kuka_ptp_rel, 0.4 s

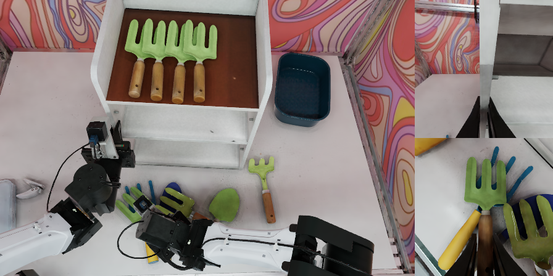R joints 71 99 51 -15 10 22, 154 45 27, 32 37 -87, 73 -69 -3, 25. L joints -40 78 27 49 -37 -2, 350 140 209, 100 -5 -5, -5 -100 0, 12. Camera -18 -29 867, 46 -5 -89, -2 -100 5

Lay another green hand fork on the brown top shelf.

R: PTP_REL {A1 -0.03, A2 -0.05, A3 0.00, A4 -0.03, A5 0.06, A6 -0.03}
R: GRIP(17.3)
L: GRIP(7.9)
